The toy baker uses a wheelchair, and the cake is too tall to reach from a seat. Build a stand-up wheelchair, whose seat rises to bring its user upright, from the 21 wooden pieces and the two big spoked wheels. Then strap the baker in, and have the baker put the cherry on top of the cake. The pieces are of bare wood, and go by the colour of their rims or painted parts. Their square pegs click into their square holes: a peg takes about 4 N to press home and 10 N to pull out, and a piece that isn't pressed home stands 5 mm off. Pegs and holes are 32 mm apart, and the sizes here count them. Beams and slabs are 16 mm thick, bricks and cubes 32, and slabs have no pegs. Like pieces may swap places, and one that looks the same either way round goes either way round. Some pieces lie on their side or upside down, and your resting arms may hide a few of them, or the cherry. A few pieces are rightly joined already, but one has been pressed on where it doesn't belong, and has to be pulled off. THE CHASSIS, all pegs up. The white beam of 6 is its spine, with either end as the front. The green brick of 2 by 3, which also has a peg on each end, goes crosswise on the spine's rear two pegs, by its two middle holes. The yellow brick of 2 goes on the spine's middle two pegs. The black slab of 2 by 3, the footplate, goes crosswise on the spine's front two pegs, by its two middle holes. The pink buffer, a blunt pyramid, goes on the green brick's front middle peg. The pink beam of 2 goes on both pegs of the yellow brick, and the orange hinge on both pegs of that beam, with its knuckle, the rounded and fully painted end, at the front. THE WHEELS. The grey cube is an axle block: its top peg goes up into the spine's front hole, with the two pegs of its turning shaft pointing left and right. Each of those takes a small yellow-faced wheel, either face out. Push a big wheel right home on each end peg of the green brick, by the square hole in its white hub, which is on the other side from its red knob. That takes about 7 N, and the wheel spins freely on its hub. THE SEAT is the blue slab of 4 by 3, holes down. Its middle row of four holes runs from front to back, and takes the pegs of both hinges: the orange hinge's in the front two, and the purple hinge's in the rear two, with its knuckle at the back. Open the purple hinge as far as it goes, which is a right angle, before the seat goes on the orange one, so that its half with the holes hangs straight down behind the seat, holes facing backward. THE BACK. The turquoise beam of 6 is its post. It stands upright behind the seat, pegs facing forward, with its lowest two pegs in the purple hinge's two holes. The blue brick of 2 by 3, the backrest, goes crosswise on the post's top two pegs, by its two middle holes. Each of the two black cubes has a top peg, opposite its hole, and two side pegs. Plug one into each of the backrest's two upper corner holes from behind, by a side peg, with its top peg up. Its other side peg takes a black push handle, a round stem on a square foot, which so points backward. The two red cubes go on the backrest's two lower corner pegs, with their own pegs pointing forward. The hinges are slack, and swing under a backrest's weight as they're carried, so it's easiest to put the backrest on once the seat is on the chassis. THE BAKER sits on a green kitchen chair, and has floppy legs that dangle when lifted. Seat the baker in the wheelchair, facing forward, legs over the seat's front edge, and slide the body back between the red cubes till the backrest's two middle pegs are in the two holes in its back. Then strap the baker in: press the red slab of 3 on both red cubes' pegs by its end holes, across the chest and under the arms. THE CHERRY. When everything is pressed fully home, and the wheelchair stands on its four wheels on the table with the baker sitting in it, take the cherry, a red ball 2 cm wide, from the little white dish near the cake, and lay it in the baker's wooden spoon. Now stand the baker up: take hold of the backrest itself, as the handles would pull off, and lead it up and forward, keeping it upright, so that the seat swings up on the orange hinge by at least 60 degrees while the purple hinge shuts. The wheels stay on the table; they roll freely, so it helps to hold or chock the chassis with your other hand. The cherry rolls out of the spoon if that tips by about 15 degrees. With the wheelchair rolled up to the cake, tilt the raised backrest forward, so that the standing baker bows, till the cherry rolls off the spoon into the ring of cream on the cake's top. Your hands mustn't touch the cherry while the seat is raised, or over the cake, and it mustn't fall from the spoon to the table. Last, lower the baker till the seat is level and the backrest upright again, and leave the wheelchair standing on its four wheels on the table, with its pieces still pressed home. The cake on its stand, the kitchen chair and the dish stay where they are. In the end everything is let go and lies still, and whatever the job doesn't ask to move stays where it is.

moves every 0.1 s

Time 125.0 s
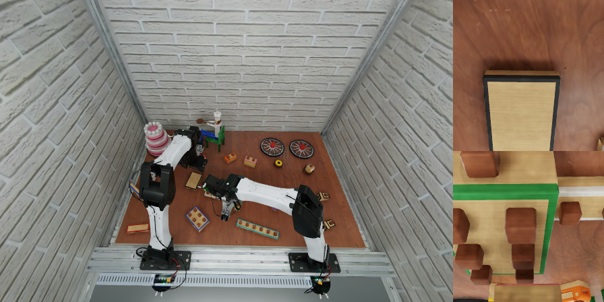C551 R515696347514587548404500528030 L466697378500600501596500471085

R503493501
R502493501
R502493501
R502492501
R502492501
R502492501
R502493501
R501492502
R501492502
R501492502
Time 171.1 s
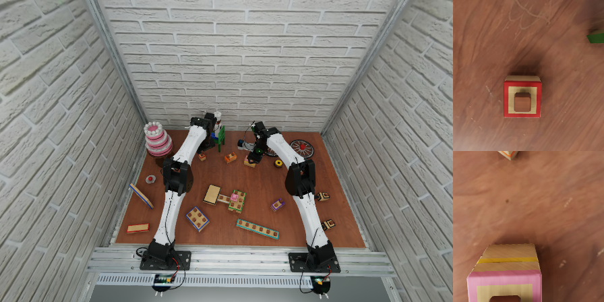C551 R542709404477596513539497592053 L474694408486596522582499557055

R495514493495500500500
R495514493495500500500
R495514493495500500500
R495514492495500500500
R496515492495500500500
R496514492495499500500
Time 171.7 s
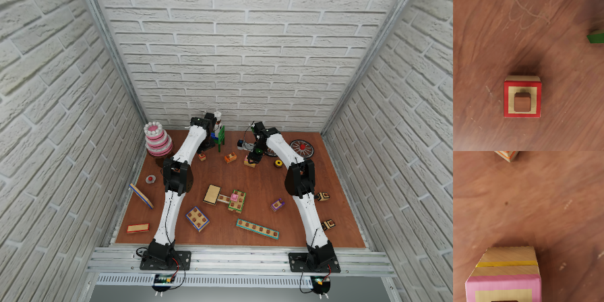C551 R542709404477596513539497592053 L474694408486596522582499557055

R496512493496499500500
R496512493496499500500
R496512493496499500500
R496512493496499500500
R496512493496499500500
R497511493496500500500
R498508494497500500500
R500504496
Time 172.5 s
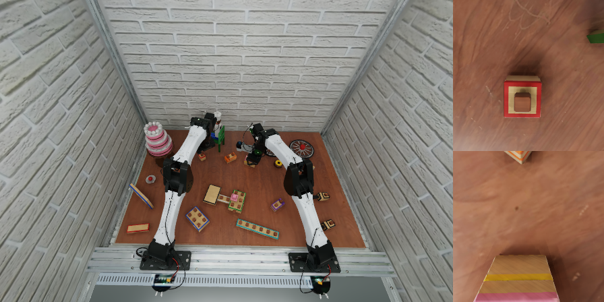C551 R541712403477597511539499592053 L474694408486596522582499557055

R501502497
R501502498
R501502498
R501502498
R501502498498500500460
R501502498498500500460
R501501498499501500465
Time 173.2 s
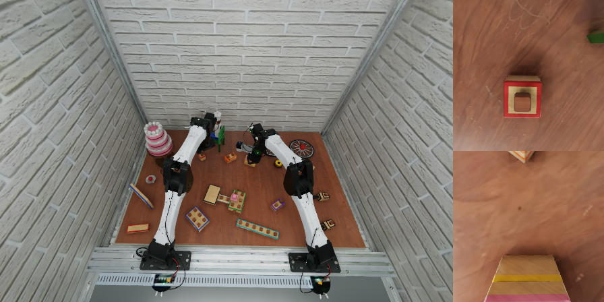C551 R541712403477597510539499592031 L474694408486596522582499557055

R501501499499501500470
R501501499499501500470
R502501499499500500470
R501488498
R500475498
R487463489
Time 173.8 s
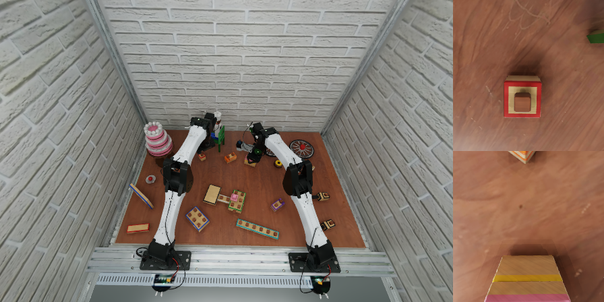C551 R540709403477597510539500592031 L474694408486596522582499557055

R474456478500499500490
R467464466
R465467463499498499490
R470468466
R485466480504501500490
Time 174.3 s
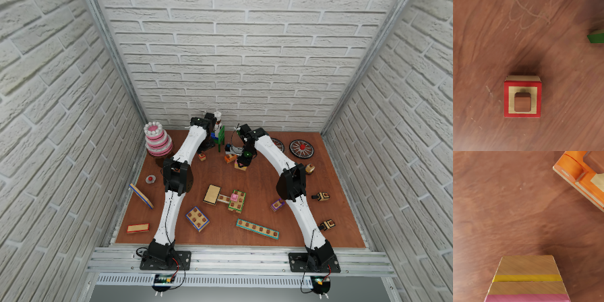C551 R525704390477597504534504594031 L474694408486596522582499557055

R488462482506502501490
R487461481506502501490
R481461478507502501490
R482465484508501502490
R482467480507501502490
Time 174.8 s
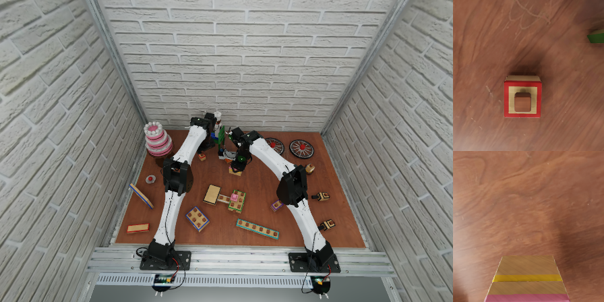C551 R517699379478598502533505594031 L474694408486596522582499557055

R484467479507502502490
R483465477508502502490
R486465483508501503490
R485465481508501504490
R487466479508502504490
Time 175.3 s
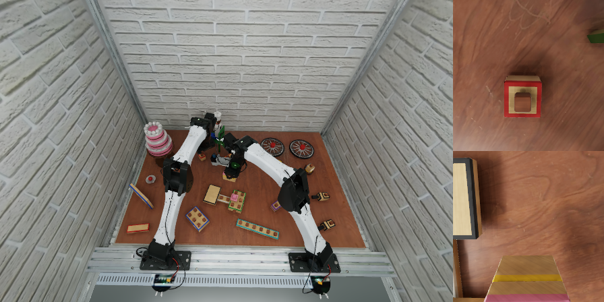C551 R510695368479598502531505595031 L474694408486596522582499557055

R487467472507502503490
R488468480508501503490
R488469479508501504490
R492472482507502504490
R495473481507502504490
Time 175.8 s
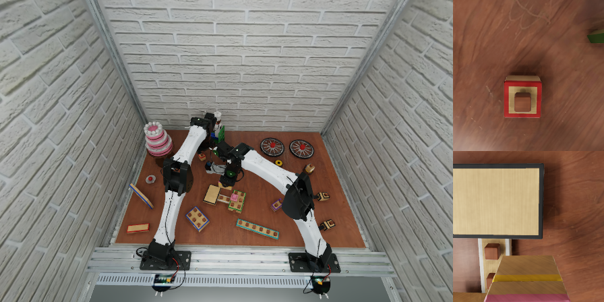C551 R505692355479598502529505595031 L474694408486596522582499557055

R493472483507502504490
R494473489507502505490
R497479496507502505490
R500485500507502504490
R500488502507502504490
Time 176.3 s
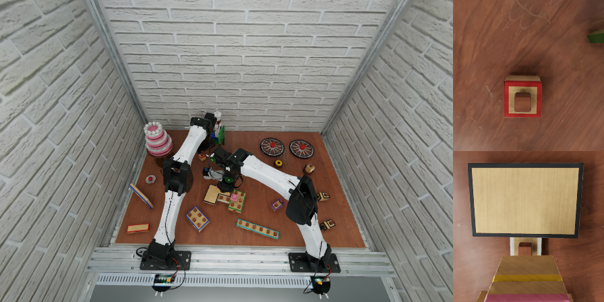C551 R503692349479598502529505596031 L474694408486596522582499557055

R498487502508502504490
R497485502508502505490
R497483503508501505490
R497482504508501505490
R498481505508501505490
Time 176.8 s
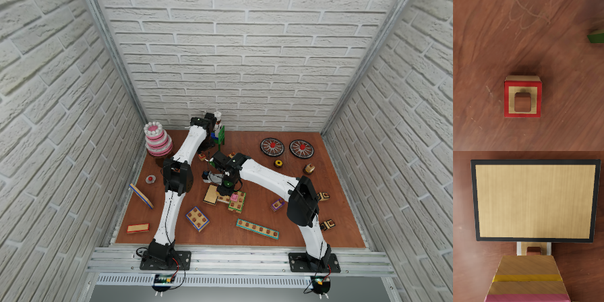C551 R503695347479598502529504596031 L474694408486596522582499557055

R499480506507502505490
R499478506507502505490
R499477507507501505490
R500477507507501504490
R500478506507501504490
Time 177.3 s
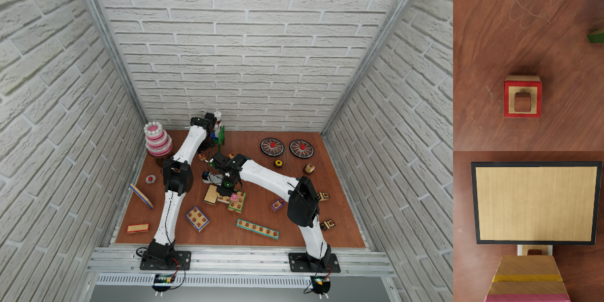C551 R502696347479598503529504595031 L474694408486596522582499557055

R500478506507501504490
R500478506507501504490
R501478506506501504490
R501478506506501504490
R500480506506501504490
R500484505505501503490
R501487505504501502490
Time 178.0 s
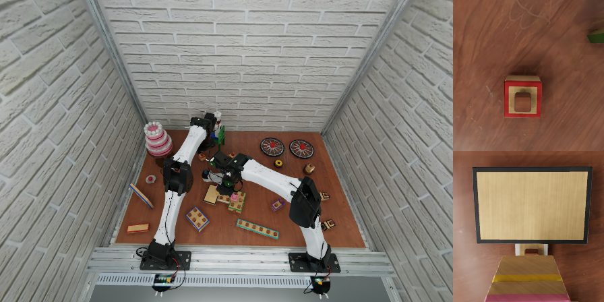C551 R502693347477597505530502595031 L474694408486596522582499557055

R501487504504501502490
R501487504504501502490
R501487504504501502490
R501487504504501502490
R501487504504501502490
R500488504503500502490
R500492503502500502490
R499497502
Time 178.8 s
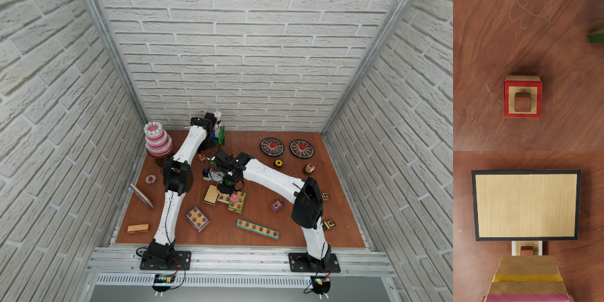C551 R502690348476597508530500595031 L474694408486596522582499557055

R499499502
R499499502
R499499502
R500499502
hold
R500501501
R500502500
R500502500
hold
R500504502
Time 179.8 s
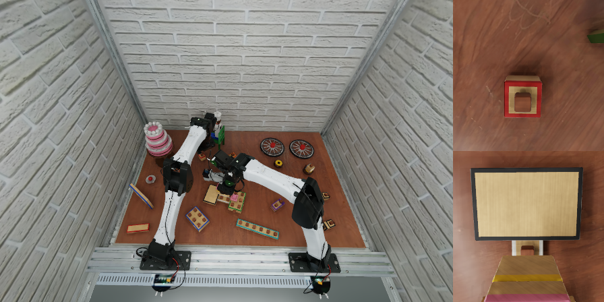C551 R503691347476597508530500595031 L474694408486596522582499557055

R500509501
R501514501
R500516502
R499515503
R499514503
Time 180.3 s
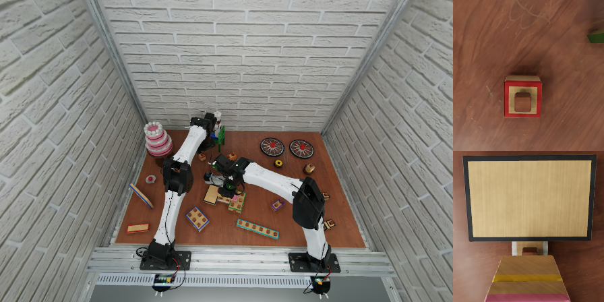C551 R504697346477597507530500595031 L474694408486596522582499557055

R499513504
R499511504
R498508504
R499504504
R499505504
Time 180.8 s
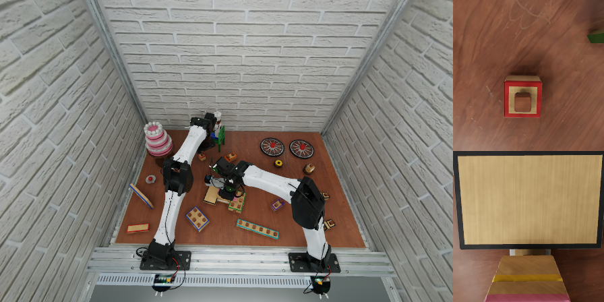C551 R504702346476597507530500595031 L474694408486596522582499557055

R500506504
R501508503
R501507503
R500504503
R500501504
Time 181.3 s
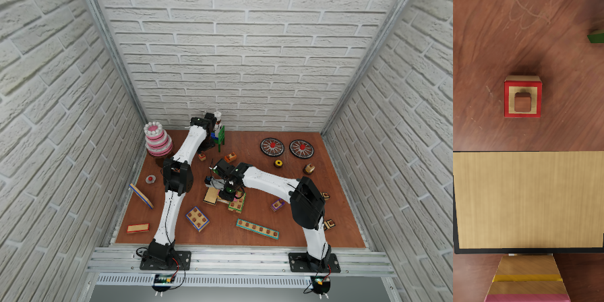C551 R504704346476597508530500595031 L474694408486596522582499557055

R500501504
R501501503
R501501503
R502501502
R502501502
R502501502
R501501503
R501501503
R501501502
R501501502
R501501502
R501501502
R501501502
R501501502
R501501502
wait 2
R502502501
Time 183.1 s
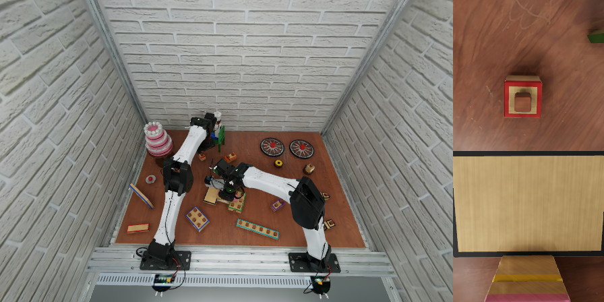C551 R504704347475596508530500595031 L474694408486596522582499557055

R504504501
R504504501
R503503501
R501502500
hold
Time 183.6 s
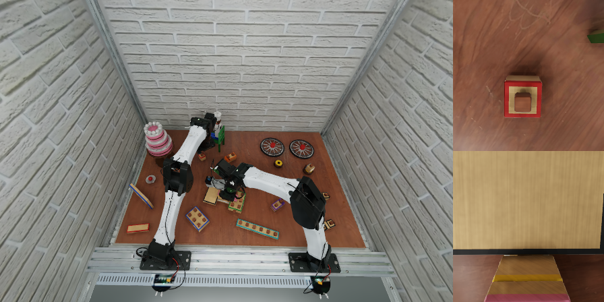C551 R504705347475596508530499595031 L474694408486596522582499557055

hold
R501502499
R501503499
R501504499
R501504499
R502504499
R502504499
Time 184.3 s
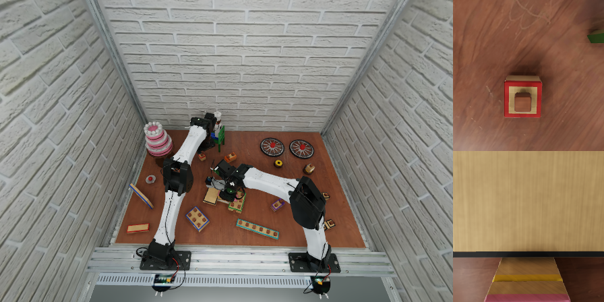C551 R504706347474596508530500596031 L474694408486596522582499557055

R503504499
R503505499
R504505498
R504505498
R504505498
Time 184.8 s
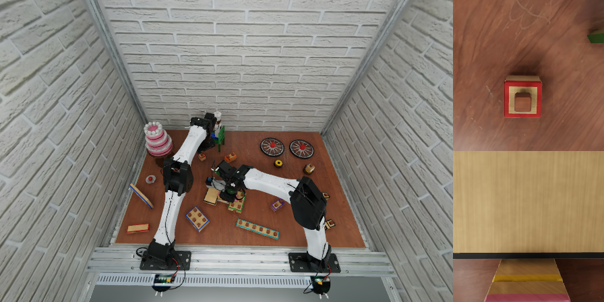C551 R504706347474596509530499596031 L474694408486596522582499557055

R504506498
R504506498
R504506498
R504506498
R504506499
R504506499
R504506498
R503506499
R504506499
R504506498
R504506499
R504506499
R504506499
R504506499
R503506498
R503506498
R503506499
R504506499
R503506499
R503506499
R503506498
R503506499
R503506499
R503506499
R504505498
R505505498
R505505498499501498490
R506505498
R506505498
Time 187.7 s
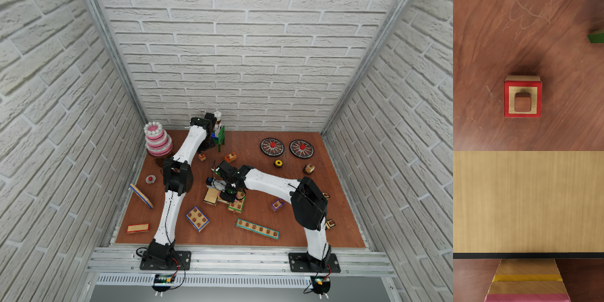C551 R504706347473596509530499596031 L474694408486596522582499557055

R506505498499501498490
R506505498498501497490
R506505498498501497490
R506506498498501497490
R506506498498501497490
R506506498498501497490
R506506498498501497490
R506506498498501497490
R506505498498501497490
R505505498499501497490
R504505498
R504505498
R503505498
R504505498
R503505498
R503505498
R504505498
R503505498
R504505498
R503505498
R504505498
R503505498
R503505498
R503505498
R504505498
R504505498
R504505498
R505504497
R505505497499501498490
R506504497
R506504496
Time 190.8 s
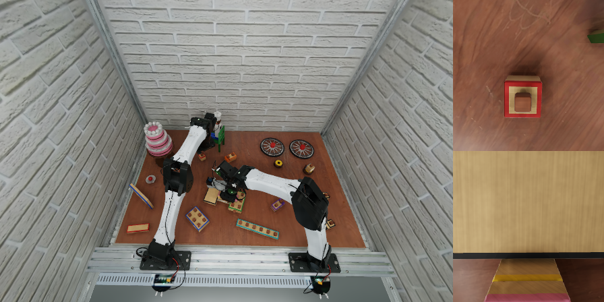C551 R504706347472596510530499595031 L474694408486596522582499557055

R506505497499502498490
R506505497498502498490
R505505497498501497490
R506505497498501497490
R505505496498501497490
R505505496498501497490
R505505497498501497490
R505505497498501497490
R505505497498501497490
R505508498499500497490
R504512500
R507516498498499495490
R510520496497500494490
R514526493496500492490
R518531491494500489490
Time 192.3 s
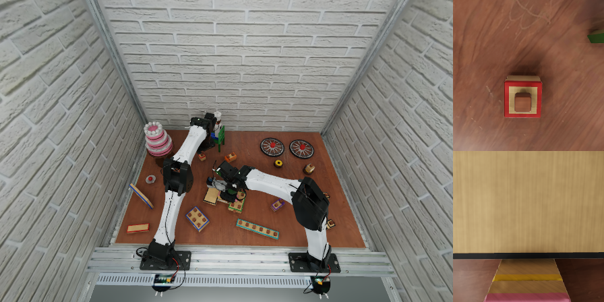C551 R504706347472595510530499595031 L474694408486596522582499557055

R519531490494500489490
R522533488493500487490
R525536487492500486490
R526538485492500485490
R527538485491500485490
R529539483491500484490
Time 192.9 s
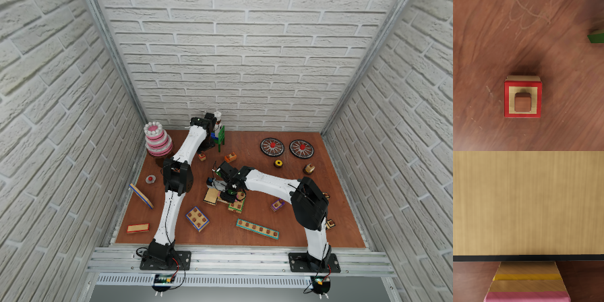C551 R504707347472595510531499595031 L474694408486596522582499557055

R531540482490500483490
R533542481490500482490
R534543480489500481490
R534541480489499482490
R534541480489500482490
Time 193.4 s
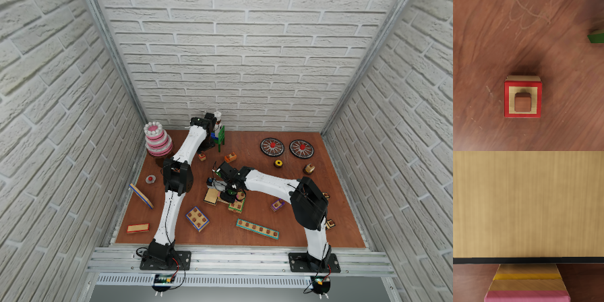C551 R504708347472595510531499595031 L474694408486596522582499557055

R534541480489499482490
R534541480490499482490
R534541480489499482490
R534541480490500482490
R533540481490499482490
R534541480490499482490
R533540481490499482490
R533541481490500482490
R533540481490500482490
R534541480490499482490
R527533484492499485490
R520524489494499489490
R515517493496499492490
R509510496498499495490
R506506498499499496490
R503501500500499498490
R503502500500499498515
R503502500500499498515
R504502500500499498514
R497499502
R492496503502499503500
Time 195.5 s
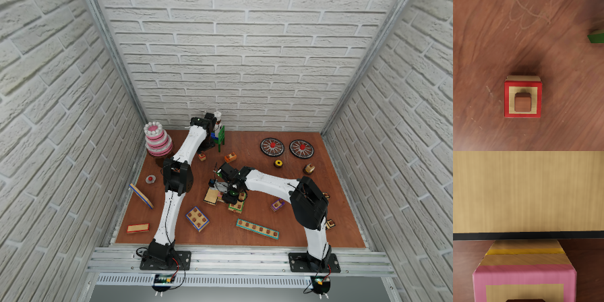C551 R508710346477597508531500595045 L474694408486596522582499557055

R491495503502498503500
R493486503502498503500 L497515501500502500500
R496479502502498503500 L495528502499503501500
R497472502503498503500 L494533503500503501500
R496472502503499504500 L497511511505502499500
R497465502503499504500 L498501516508502498500
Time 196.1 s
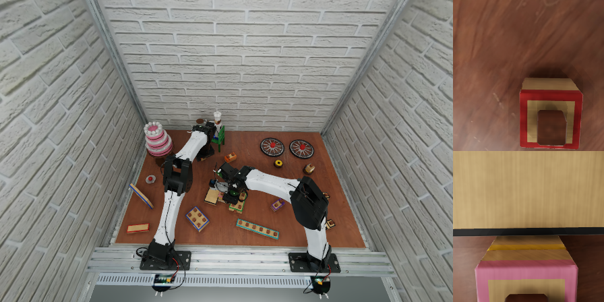C551 R509709345479597507531500595045 L472708405483597515583506555055

R497459502504499505500 L499495516508501498500
R496456503504499506500 L498498512506501499500
R494456504505499507500 L498498510505501499500
R491462506505499507500 L498500509504500499500
R489468507506498508500 L497501508504500499500
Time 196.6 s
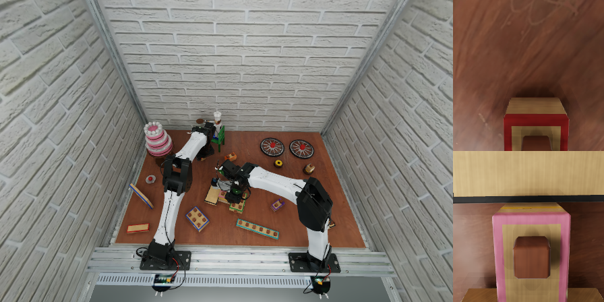C551 R513704343482598505532502595045 L472710408484597518584503555055

R487472507506498508500 L497503507503500499500
R486473508506498508500 L497505506
R486473508506498509500 L497504507
R485473508507498509500 L498505507
R485473509507498509500 L498505505
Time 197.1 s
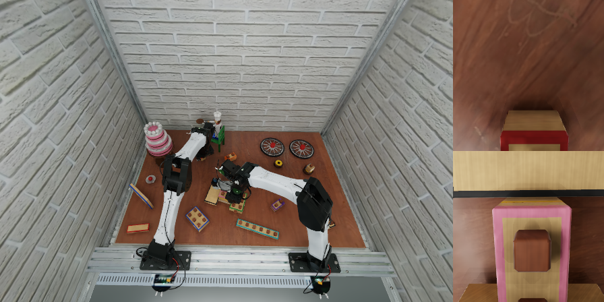C551 R513703343482598504531502595045 L472711409485597520583502555055

R484473508507498509500 L498505503
R485473508507499509500 L499505502
R485473508507499509500 L499505502
R484473508507499509500 L499503502
R484473508507498509500 L499503502
R484473508506498509500 L499503502
R484473508506499509500 L499503502
R484473508506499509500 L499503502
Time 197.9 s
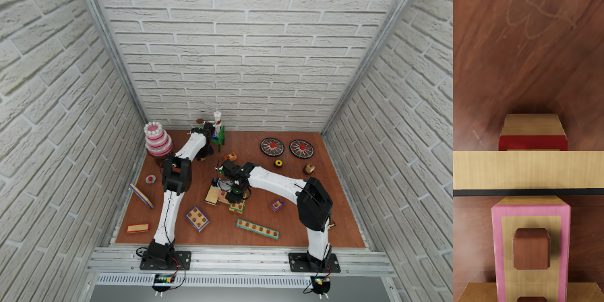C551 R513703343483598504531502595045 L472712409485597521584501555055

R484473508507498509500 L499503502
R484473508507498510500 L499503502
R484473508507499510500 L499503501
R484473508507499510500 L499503501
R484474508506498509500 L499503501
R484475508506498509500 L499503501
R484475508506498509500 L499503501
R484475508506499509500 L499502501
R484475508506499509500 L499502501
R484475508506499509500 L499502501
R484475508506499509500 L500502501
R484475508506499509500 L500502501
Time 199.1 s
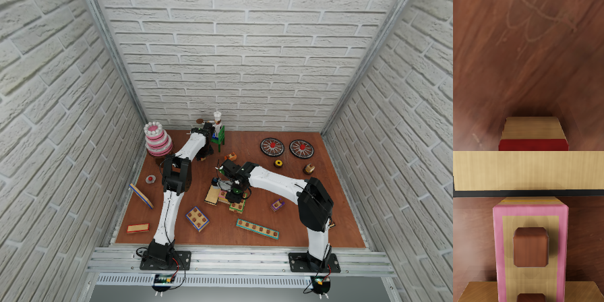C551 R513702344482598505531501595045 L471712410485597521584501555055

R484476508506499509500 L500502501
R487481507505499507500 L500502501
R491489504503499505500 L500502500
R495497501 L500502501
R496499500 L500502501
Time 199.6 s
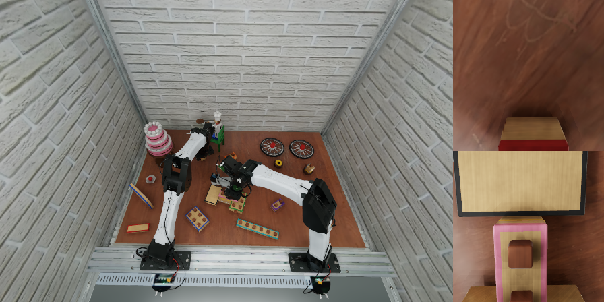C551 R510697346476597509531498595045 L471712410485597521584501555055

R496499500 L500502500
R496499500 L500502500500500500460
R496499500 L500502500500500500460
R497499500 L500502500500500500465
R497500500 L500502500500500500470
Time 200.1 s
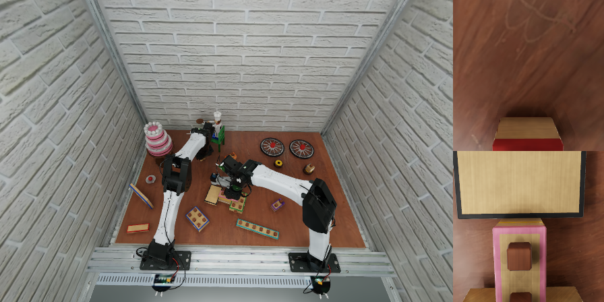C551 R510697346476597510531498595045 L471712410485597521584501555031

R497500500 L500501500500500500470
R498500499 L500502500500500500470
R508495505499501504500 L500490499
R518490511498502508500 L500478499
R529486515498503512500 L501471489499498499490
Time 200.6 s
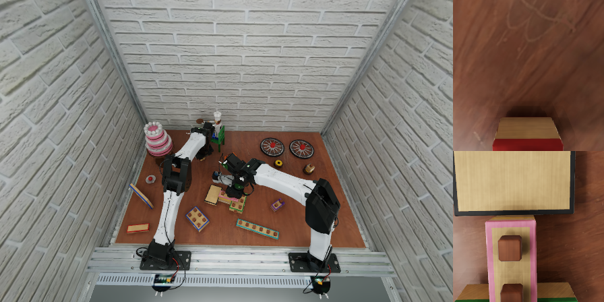C551 R513695348471595510533500594045 L471711410485597521584501555031

R535484518498504514500 L503466480498496497490
R533485515499503515500 L504466470496495497490
R530491513499502514500 L506464461496493495490
R530497512498502514500 L507464457498492494490
R531501514497502513500 L509469453498491494490
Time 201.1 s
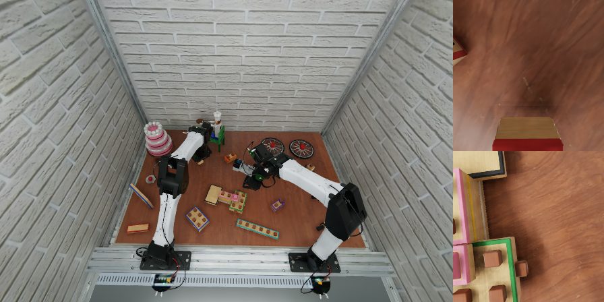C551 R529689355459590514542505591045 L470706400485598513580504560031

R520502509498500510500 L511475466499493495490
R520504508498500509500 L512479469500493495490
R522507508498500510500 L510483466499493495490
R530510509497502510500 L508484457498492495490
R524508509497502508500 L509480469501494495490
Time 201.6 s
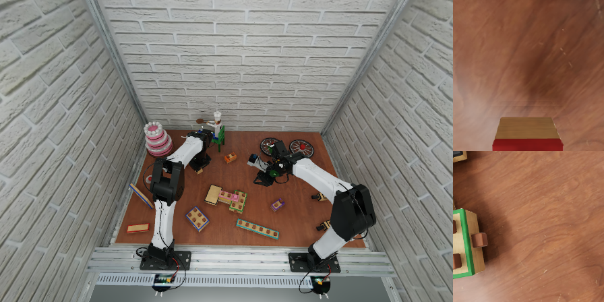C551 R544691362450585515549513586045 L470704382487599504574508566031

R523507506498501509505 L512479471504494498490
R524506505499501510505 L513480469506495501490
R531509504498503512500 L513483461505495504490
R526506504499502509500 L510482472506496504490
R524504502500502510500 L506482474508495506490
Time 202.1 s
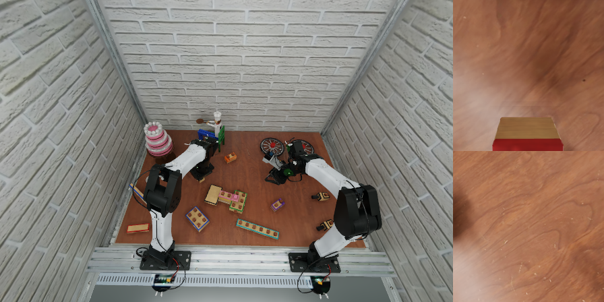C551 R558693367444581519555518582049 L474702369484599504572509569031

R525503500502502511500 L502483471510495507490
R532505499501504513500 L501484462510495509490
R526504500501503511500 L502482472509496507490
R524502499503503511500 L503481475508495504490
R524502497504503512500 L502483471506494501490
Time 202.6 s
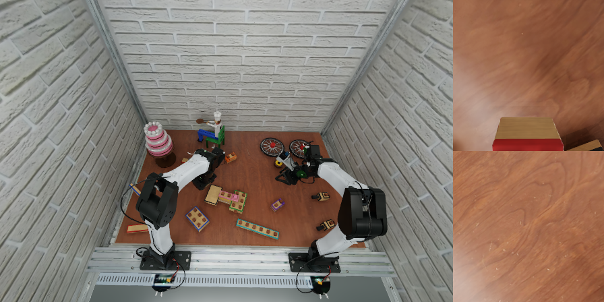C551 R570694368439575526560521577049 L476700358476597509570510571031

R531503495504504514500 L502485460505494500490
R525502497504503511500 L502484468504495500490
R523501501506503509500 L501484468503494499490
R523502503507503508500 L499487464502494499490
R531503506508504508500 L497489454500494499490
